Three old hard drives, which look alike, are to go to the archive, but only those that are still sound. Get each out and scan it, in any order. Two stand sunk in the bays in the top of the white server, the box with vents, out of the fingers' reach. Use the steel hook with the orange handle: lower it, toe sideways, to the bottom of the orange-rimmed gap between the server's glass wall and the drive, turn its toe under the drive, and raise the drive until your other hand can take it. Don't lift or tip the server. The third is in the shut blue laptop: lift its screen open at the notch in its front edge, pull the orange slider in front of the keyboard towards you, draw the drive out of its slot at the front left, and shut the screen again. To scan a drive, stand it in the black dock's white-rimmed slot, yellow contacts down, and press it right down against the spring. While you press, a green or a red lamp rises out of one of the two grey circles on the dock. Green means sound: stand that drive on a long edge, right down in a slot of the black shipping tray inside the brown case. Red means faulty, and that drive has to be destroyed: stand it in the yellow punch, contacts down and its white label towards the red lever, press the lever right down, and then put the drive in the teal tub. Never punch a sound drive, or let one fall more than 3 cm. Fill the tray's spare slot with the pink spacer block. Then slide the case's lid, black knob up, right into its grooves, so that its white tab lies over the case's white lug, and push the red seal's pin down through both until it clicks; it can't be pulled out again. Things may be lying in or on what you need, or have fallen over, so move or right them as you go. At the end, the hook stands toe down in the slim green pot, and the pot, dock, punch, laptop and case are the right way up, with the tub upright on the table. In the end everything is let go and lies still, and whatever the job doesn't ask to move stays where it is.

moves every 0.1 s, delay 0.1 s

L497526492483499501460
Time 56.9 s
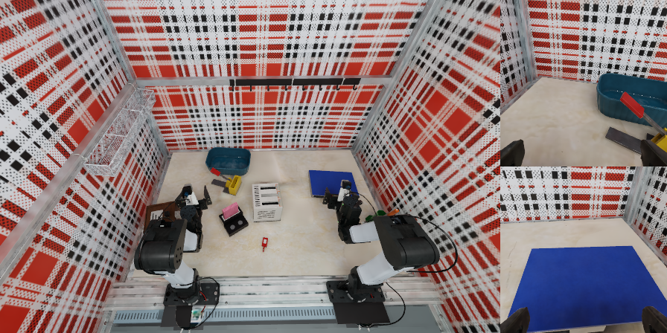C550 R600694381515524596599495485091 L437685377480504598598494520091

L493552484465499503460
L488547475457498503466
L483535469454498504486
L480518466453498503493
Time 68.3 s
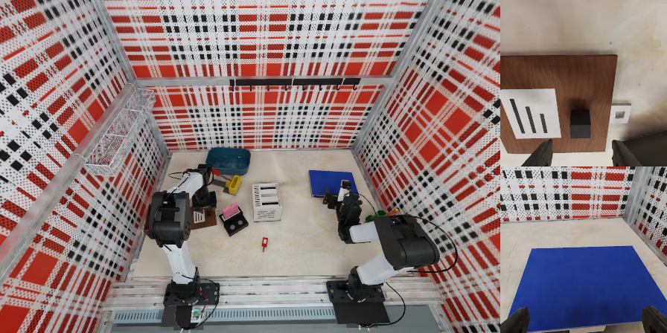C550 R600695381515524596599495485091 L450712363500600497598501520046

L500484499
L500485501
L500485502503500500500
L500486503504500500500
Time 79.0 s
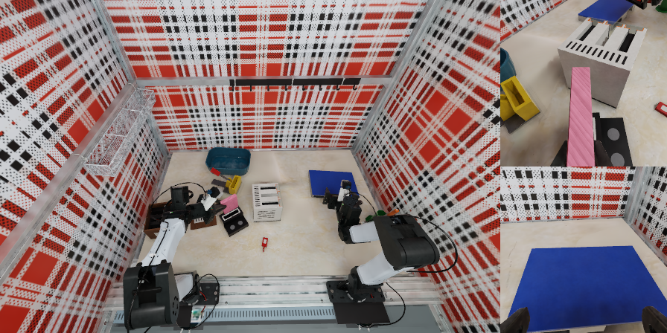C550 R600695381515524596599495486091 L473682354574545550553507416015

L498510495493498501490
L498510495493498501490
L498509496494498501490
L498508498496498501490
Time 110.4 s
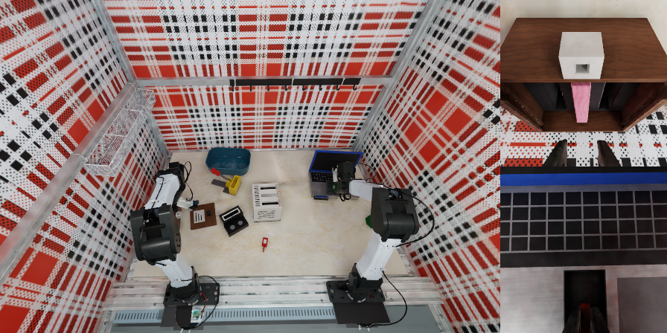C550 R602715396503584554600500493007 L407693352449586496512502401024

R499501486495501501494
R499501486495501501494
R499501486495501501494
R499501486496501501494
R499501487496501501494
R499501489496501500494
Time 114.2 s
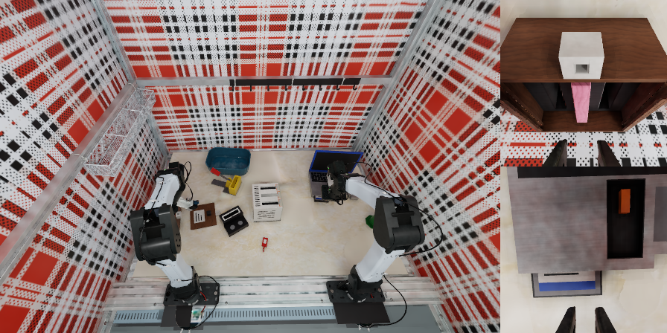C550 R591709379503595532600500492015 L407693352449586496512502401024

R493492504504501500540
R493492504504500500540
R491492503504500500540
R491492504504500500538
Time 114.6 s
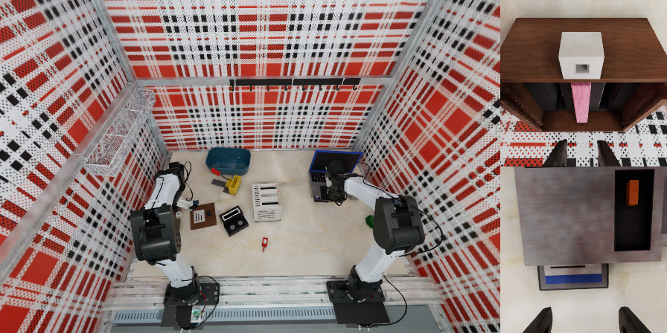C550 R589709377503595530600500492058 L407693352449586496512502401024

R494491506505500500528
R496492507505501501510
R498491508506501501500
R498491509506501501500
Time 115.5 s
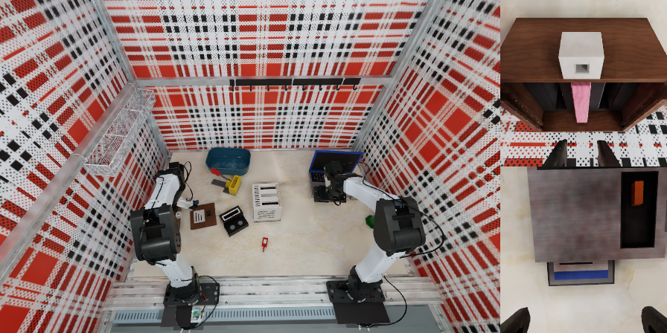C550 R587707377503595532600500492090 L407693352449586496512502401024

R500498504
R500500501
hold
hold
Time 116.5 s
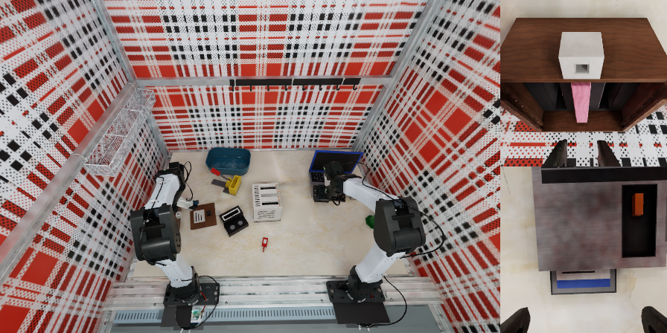C550 R587708379503593536600500492090 L407693352449586496512502401024

R500526506498500500500
R501522504
R501520503
R502518503
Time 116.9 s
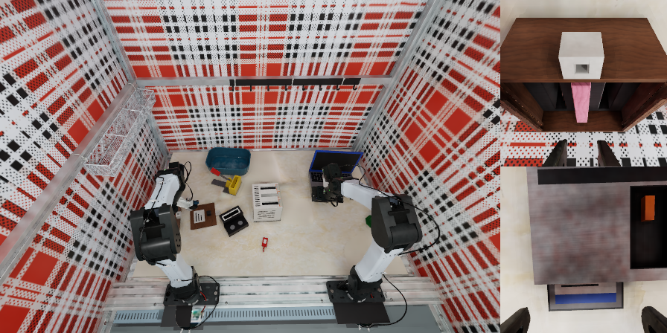C550 R587712381502593538600501492090 L407693352449586496512502401024

R502520503
R503519501497500500500
R503520501496500500500
R503519501496500500500
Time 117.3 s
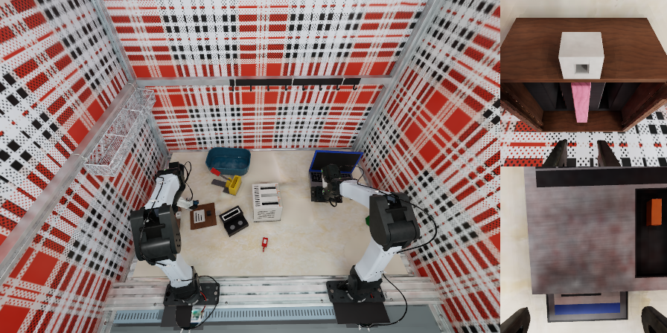C550 R587714382502592538600501492090 L407693352449586496512502401024

R502520501496500500500
R502517500496500500500
R502513500497500500500
R502511500
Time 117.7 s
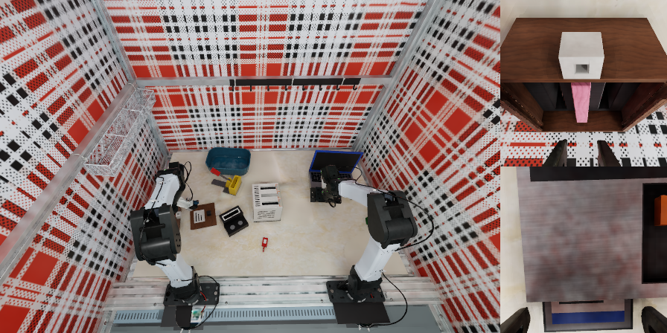C550 R586716382502593537600501492090 L407693352449586496512502401024

R502511500497499500500
R502511499497500500500
R502511499497500500500
R502509499497500500460
R502505500498500500460
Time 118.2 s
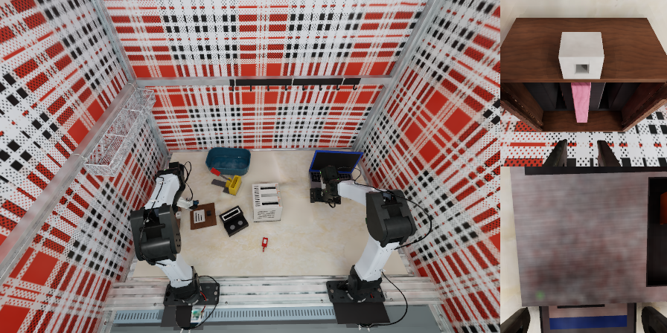C550 R587718382503593535600500492081 L407693352449586496512502401024

R501501501500500500460
R500501501500499501460
R500501501500499501460
R500501501500499501460
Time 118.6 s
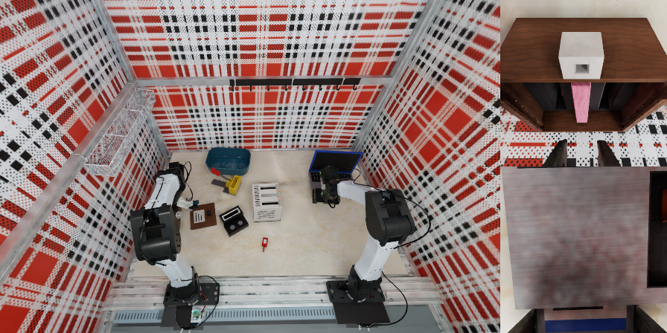C550 R587719382503594535600500492070 L407693352449586496512502401024

hold
hold
hold
hold
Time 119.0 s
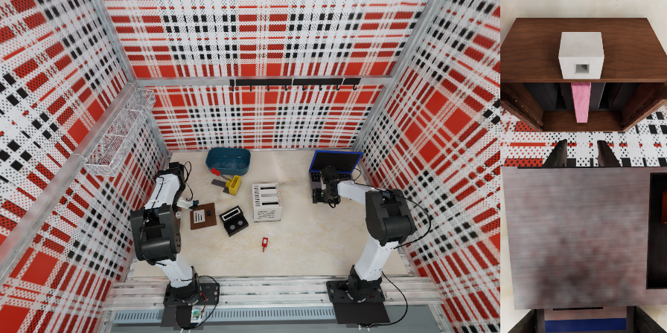C550 R587719382503594535600500493070 L407693352449586496512502401024

R499501499
R499501497
R498501493
R497502490
R497502486
R497503482
R497503478
R497503474
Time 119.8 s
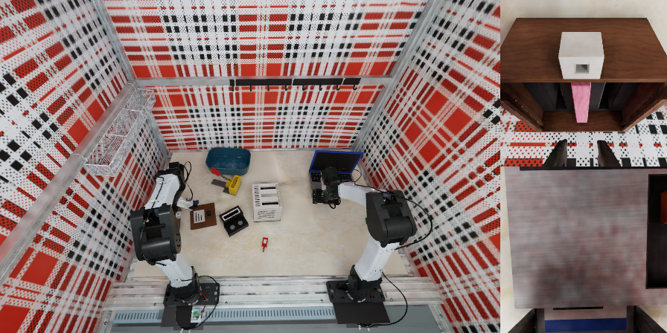C550 R587719382502593538600500493070 L407693352449586496512502401024

R497503470496501500490
R497502468494501500490
R497502464493501499490
R497503461492501499490
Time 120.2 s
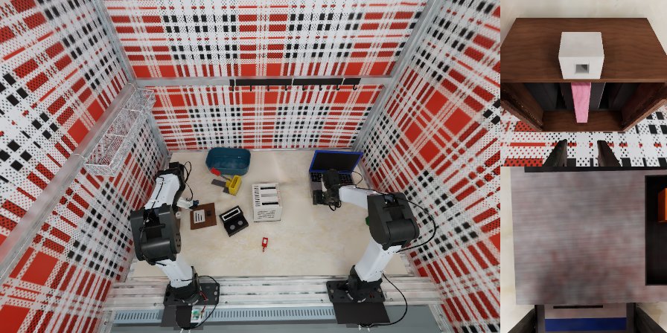C550 R587719382502591542600501493070 L407693352449586496512502401024

R497503462492501500490
R497503464493501500490
R497503465493501499490
R497503464493501499490
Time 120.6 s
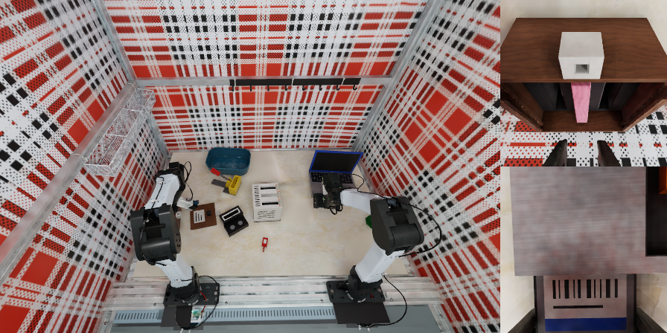C550 R587719377501591541600502493070 L407693352449586496512502401024

R497503465493501499490
R497503465493501499490
R497503469493501499490
R497503470493501499490
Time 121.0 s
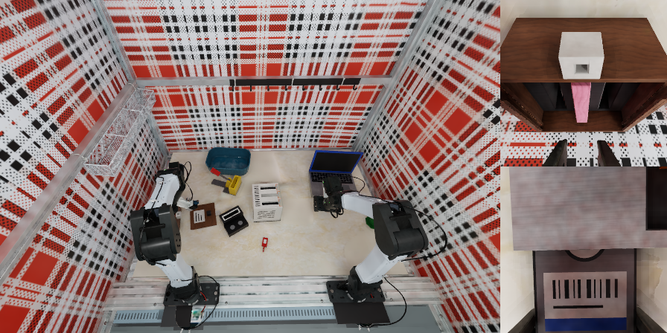C550 R586719373502591541600501493070 L407693352449586496512502401024

R498503470493501499490
R498503469493501499490
R497503468493500499490
R498503468493500499490
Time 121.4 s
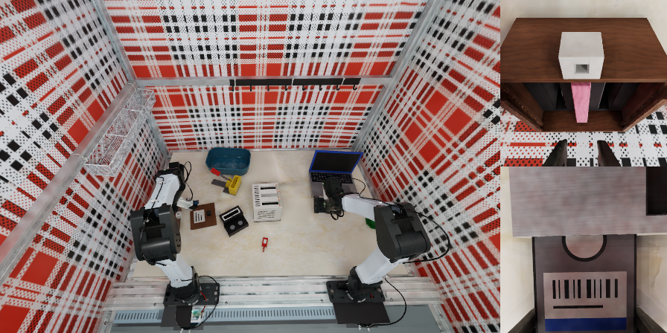C550 R586719370502591540600501493070 L407693352449586496512502401024

R498503469494500499490
R498503472494500499490
R498503475494500499490
R498503477494500499490
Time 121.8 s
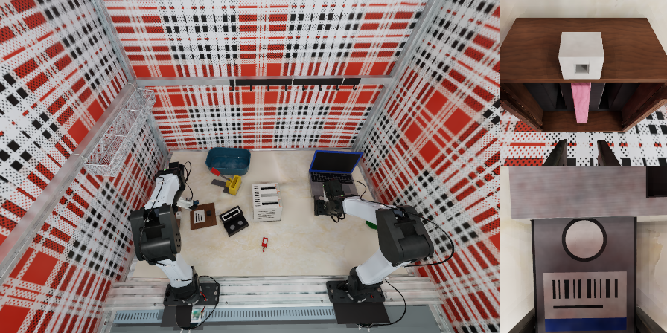C550 R586719368502592540600501493070 L407693352449586496512502401024

R498503478494500499490
R499503480494500499490
R500503485495500499490
R501503489495500499490
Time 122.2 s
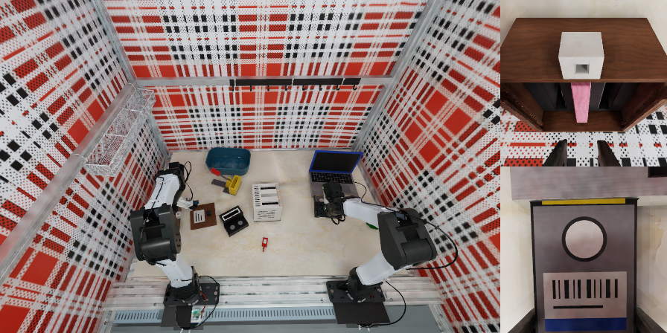C550 R585719365502592539600501492070 L407693352449586496512502401024

R501504492496500499490
R501504494497500499490
R500501502
R500501502
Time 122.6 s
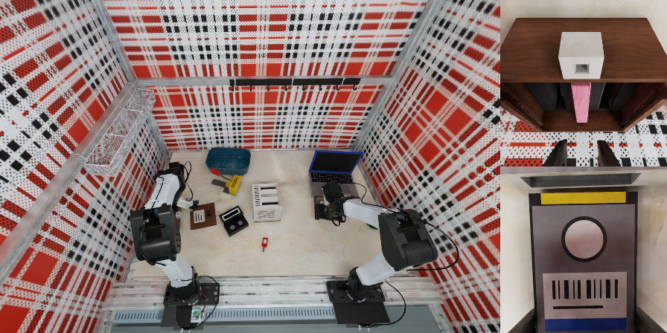C550 R585719362503594535600500492070 L407693352449586496512502401024

R500501502
R500501502
R500501502
R500501502
R500501502
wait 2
R500501497
R500500494
R500500491
R500498489
R500498489
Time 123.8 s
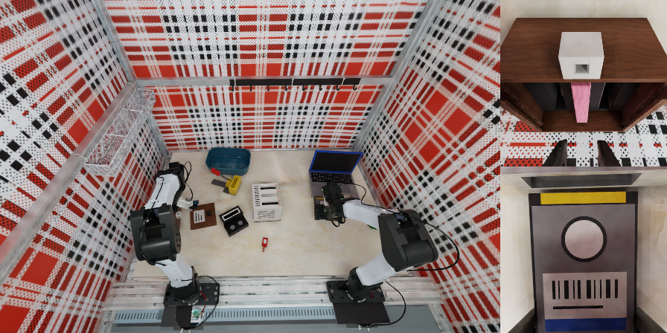C550 R585720362503593537600500492070 L407693352449586496512502401024

R500498492
R500498494
R500498495
R500498495
R500498495
R500498495498499500522
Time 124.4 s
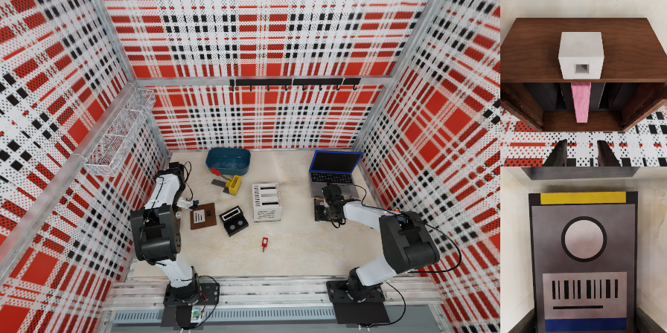C550 R585720360503593536600500492070 L407693352449586496512502401024

R501498496498499500522
R501498498499500501519
R499498502
R499498504
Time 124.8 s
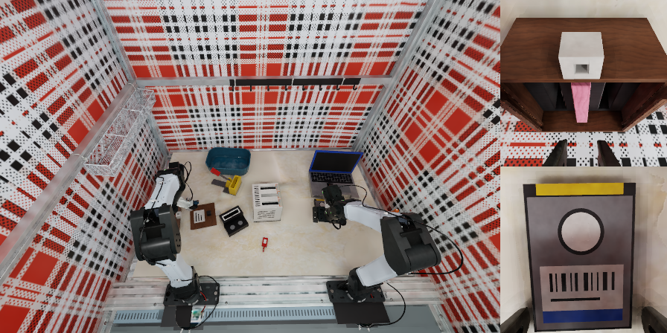C550 R585720358503594534600499492090 L407693352449586496512502401024

R499498504
R501497507497499501500
R503496509492499501500
R503492523491500501500
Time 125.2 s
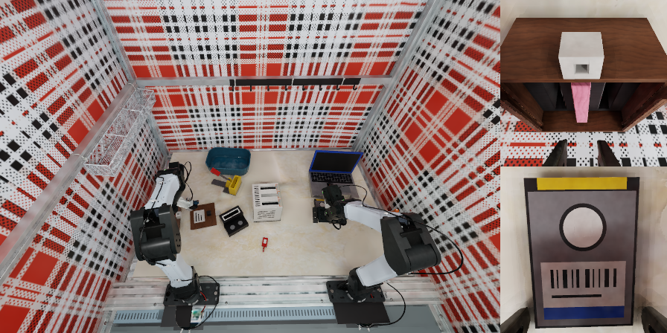C550 R585720358503595532600500493090 L407693352449586496512502401024

R504488534493500501500
R502488532497500501500
R502489530499500501500
R502493527499501501500
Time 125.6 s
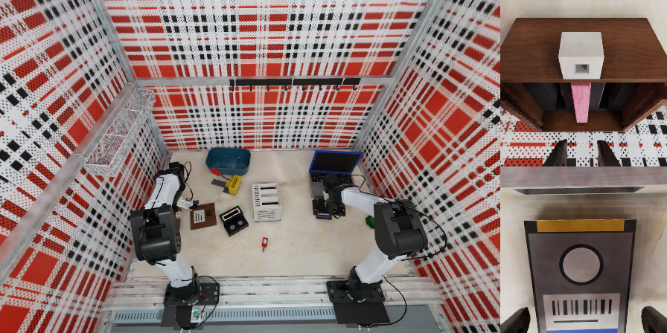C550 R586718364502598521600499493090 L407693352449586496512502401024

R502494529499501501500
R502494529
R501495523
R501495521503501500500
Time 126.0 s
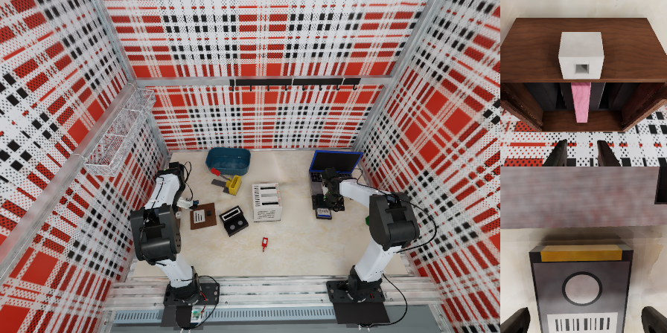C550 R587717369502599516600499493090 L407693352449586496512502401024

R501496521503501500500
R502496524504502501500
R502496525504502501500
R502496525504502501500
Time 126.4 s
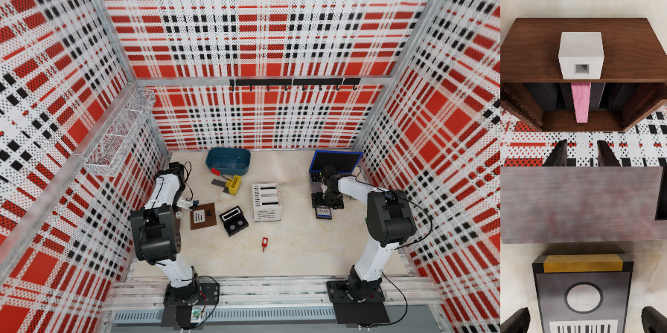C550 R586717371502599514600499493090 L407693352449586496512502401024

R501496524505501500500
R501496521505501500500
R502496518505501500500
R501496517505501501500
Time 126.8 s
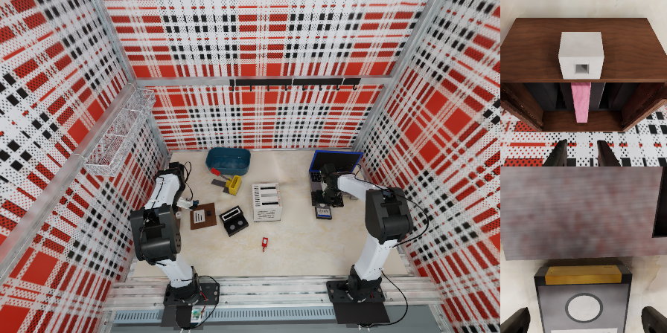C550 R587717373502599513600499492090 L407693352449586496512502401024

R501496517505501501500
R501496517505501501500
R501496518505501500500
R501497515505501500500
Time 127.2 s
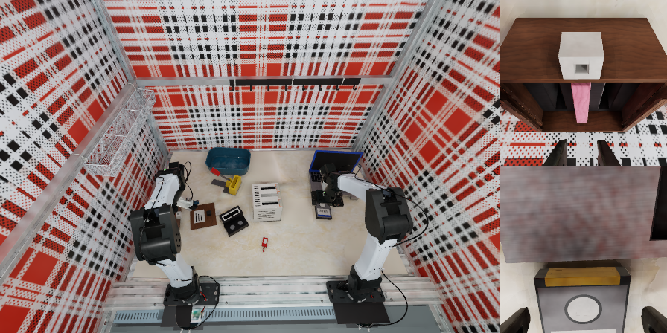C550 R587717374502599514600500492090 L407693352449586496512502401024

R501498511504501500500
R500499506
R500499504
R500499503
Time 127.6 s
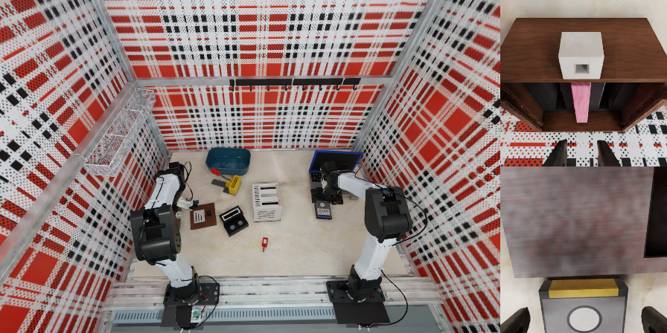C550 R587716377501599517600500492090 L407693352449586496512502401024

hold
hold
hold
hold
